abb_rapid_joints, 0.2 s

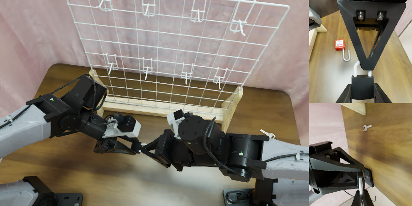R joints 67 61 34 -4 -5 89, 112 14 168, 24 81 -53, -19 -50 -85, 5. L joints -38 71 44 -37 51 53, 128 53 154, -25 -78 -58, -96 26 6, 31. Camera -83 -1 720, 52 -1 -85, -2 -100 0
T_ROB_R: MoveAbsJ [67.2,61.2,33.9,-4.5,-4.8,88.5], vmax, fine, tool0;
T_ROB_R: g_MoveTo 5.2;
T_ROB_L: MoveAbsJ [-38.2,70.9,44.2,-36.5,50.7,53.2], vmax, fine, tool0;
T_ROB_L: g_MoveTo 31.4;

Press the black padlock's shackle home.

T_ROB_R: MoveAbsJ [67.5,62.2,33.6,-2.3,-6.0,90.5], vmax, fine, tool0;
T_ROB_R: g_MoveTo 2.5;
T_ROB_L: MoveAbsJ [-38.3,70.5,44.1,-35.5,50.9,52.5], vmax, fine, tool0;
T_ROB_L: g_MoveTo 21.0;
